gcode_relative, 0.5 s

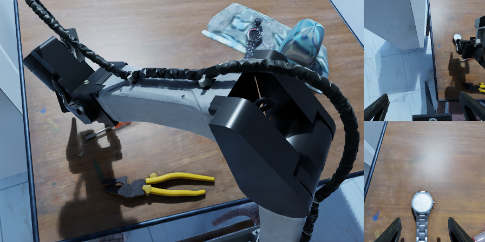R 418 72 68, 67 9 -73, 12 -99 -1, 63. L 273 268 310, 47 -1 -88, -1 -100 0, 93. Camera 65 21 568, 40 -25 -88, -26 -95 15

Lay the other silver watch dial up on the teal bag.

T1 G91 G1 X0.1 Y0.3 Z0.6 A-0.1 B0.1 C0.1 S62.3
T2 G91 G1 X0.0 Y0.0 Z0.0 A0.0 B0.0 C0.0 S93.2
